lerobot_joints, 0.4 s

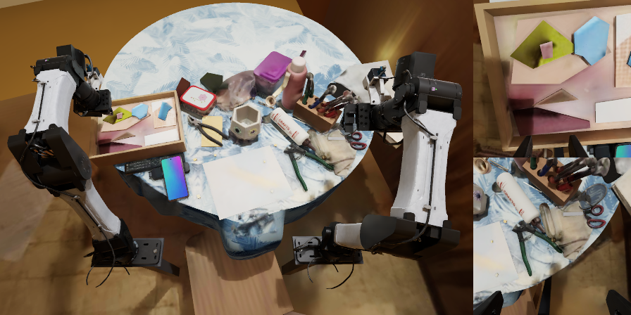R joints -13 78 97 -84 -7 -12, 274 -355 301, 44 2 -90, 0 -100 -2, 95. L joints 14 110 106 -72 2 6, 409 401 177, 24 2 -97, 12 -99 1, 33. Camera -127 -16 857, 48 -1 -88, -1 -100 1
{"right_j1.pos": -13.4, "right_j2.pos": 77.7, "right_j3.pos": 97.0, "right_j4.pos": -84.3, "right_j5.pos": -6.8, "right_j6.pos": -12.1, "right_grip.pos": 100, "left_j1.pos": 13.6, "left_j2.pos": 110.5, "left_j3.pos": 106.4, "left_j4.pos": -72.2, "left_j5.pos": 2.1, "left_j6.pos": 5.8, "left_grip.pos": 35}

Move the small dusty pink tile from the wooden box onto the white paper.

{"right_j1.pos": -13.4, "right_j2.pos": 77.7, "right_j3.pos": 97.0, "right_j4.pos": -84.3, "right_j5.pos": -6.8, "right_j6.pos": -12.1, "right_grip.pos": 100, "left_j1.pos": 13.6, "left_j2.pos": 133.2, "left_j3.pos": 129.4, "left_j4.pos": -75.8, "left_j5.pos": 0.5, "left_j6.pos": 0.7, "left_grip.pos": 34}
